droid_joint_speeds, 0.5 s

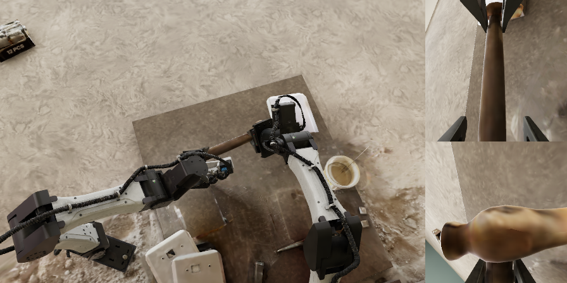R joints 29 124 109 -43 -18 79, 451 -13 146, 29 51 -81, -62 -55 -56, 27. L joints -45 79 49 -9 -22 30, 322 86 183, 78 -25 -57, -60 -53 -60, 55. Camera -4 0 1064, 39 10 -91, 32 -95 4

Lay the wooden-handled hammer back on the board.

[0.00, 0.00, 0.00, 0.00, 0.00, 0.00, 1.00, 0.07, 0.06, -0.07, 0.09, 0.04, 0.03, 0.47]
